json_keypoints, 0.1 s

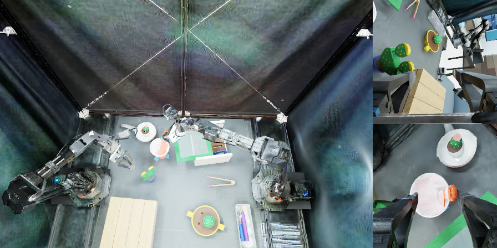R 223 83 188, 9 69 -72, 80 -48 -36, 51. L 49 208 232, -43 -80 -42, -50 -18 85, 65. Camera -210 -10 1220, 43 -1 -90, 2 -100 2
{"right": {"points": [212.4, 0.0, 274.6, 194.6, 99.7, 201.0, 252.0, 65.7, 175.7]}, "left": {"points": [100.7, 303.9, 281.9, 28.3, 200.1, 268.1, 70.4, 215.0, 196.0]}}

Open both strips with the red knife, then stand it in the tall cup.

{"right": {"points": [204.8, -28.1, 294.1, 183.0, 74.4, 223.7, 246.8, 39.0, 195.8]}, "left": {"points": [121.4, 311.0, 272.4, 44.3, 210.1, 261.0, 93.4, 217.0, 191.0]}}
